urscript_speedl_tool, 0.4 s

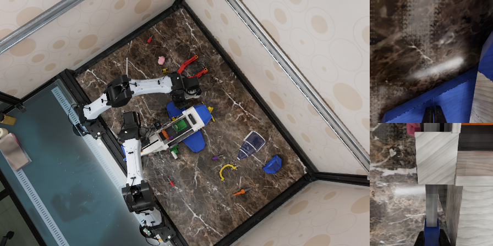R -204 1259 119, 4 100 3, 52 0 -85, 12. L -20 1321 286, 7 94 -33, 39 -33 -86, 2. Camera 1346, 0 99 15, 100 0 0

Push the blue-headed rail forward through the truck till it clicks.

speedl(in_tool([0.000, 0.002, 0.000, -0.02, 0.00, -0.01]), a=5) # right
rq_move(255) # right
speedl(in_tool([0.000, 0.000, 0.000, 0.00, 0.01, 0.00]), a=5) # left
rq_move(252) # left
